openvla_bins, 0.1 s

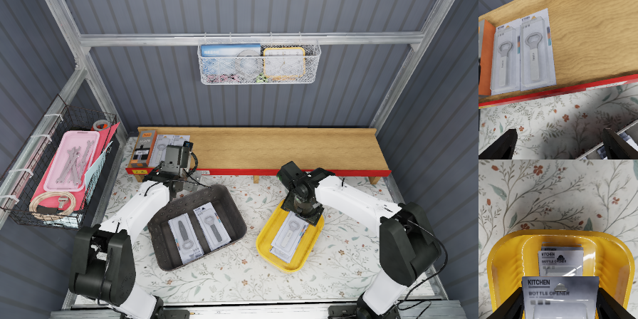R 205 181 888, 12 47 87, 84 42 -34, 67. L -200 51 914, -11 -5 99, 95 28 12, 88. Camera 902, -1 -62 -78

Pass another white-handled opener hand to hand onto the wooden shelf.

127 126 127 128 128 129 149 131 133 124 128 128 130 243
